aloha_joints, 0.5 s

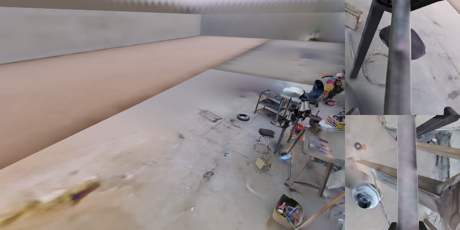R joints 92 83 60 -53 29 -11, 72 -20 815, 48 22 -85, 85 10 51, 19. L joints -34 79 22 -19 67 44, 69 78 760, -43 -82 -38, -85 23 47, 76. Camera 933 -3725 2513, -70 52 -49, 59 80 0
[-0.588, 1.381, 0.384, -0.338, 1.171, 0.776, 0.81, 1.611, 1.452, 1.043, -0.932, 0.510, -0.188, 0.20]

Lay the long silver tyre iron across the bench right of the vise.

[-0.279, 1.586, 0.617, -1.163, 1.083, 1.590, 0.82, 1.616, 1.430, 1.064, -0.902, 0.546, -0.171, 0.00]
